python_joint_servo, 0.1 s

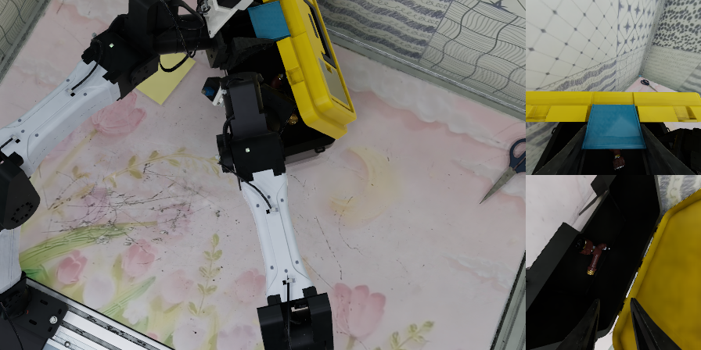R joints 37 130 124 -46 22 -53, 504 -3 176, 67 4 -74, 73 -15 66, 40. L joints -15 121 111 -10 32 11, 574 63 293, 63 -73 -28, -75 -66 2, 64. Camera 132 -153 1199, 23 11 -97, 42 -91 0
right.servo_j([0.643, 2.270, 2.166, -0.807, 0.391, -0.926])
right.gripper.move(0.040)
left.servo_j([-0.260, 2.105, 1.944, -0.170, 0.554, 0.193])
left.gripper.move(0.064)

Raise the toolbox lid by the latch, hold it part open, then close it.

right.servo_j([0.703, 2.214, 2.186, -1.142, 0.465, -1.084])
left.gripper.move(0.024)
